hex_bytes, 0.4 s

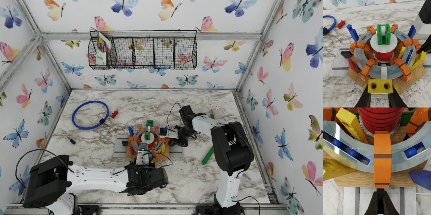R 57 841 445, -49 87 0, 1 0 100, 10. L -80 770 333, -3 54 84, 100 8 -2, 26. Camera 883, 0 78 63, 100 0 0

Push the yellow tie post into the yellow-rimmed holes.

800800800800800800FFF76780E8517F38057EEFFF
